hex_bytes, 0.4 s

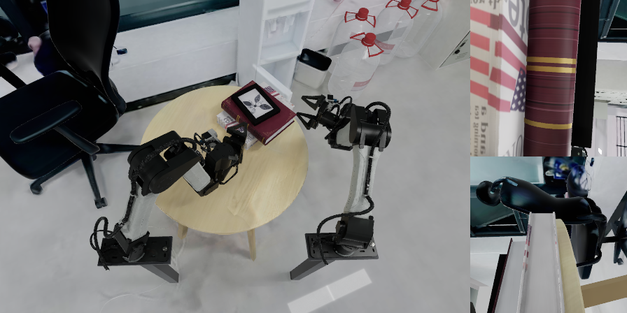R 283 888 725, -83 2 55, 0 100 -3, 94. L 43 824 545, 43 18 88, 8 -98 17, 94. Camera 899, 2 87 49, 100 -2 0

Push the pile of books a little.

7EB7DB8328008008000007EB8459707ED7F3808000
